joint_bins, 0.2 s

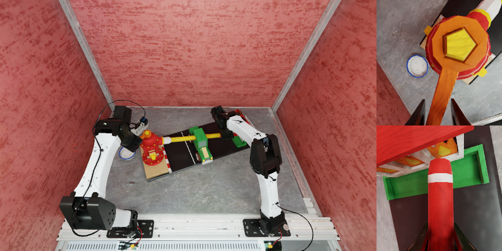R joints 23 127 108 -59 25 104, 467 -187 77, 33 -33 -89, -94 -15 -30, 28. L joints -1 81 85 -73 0 31, 306 295 226, 36 -1 -93, -51 -84 -19, 32. Camera -119 58 886, 63 -1 -78, -1 -100 1

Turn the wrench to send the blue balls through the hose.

128 128 128 128 128 128 0 128 127 128 128 128 125 83
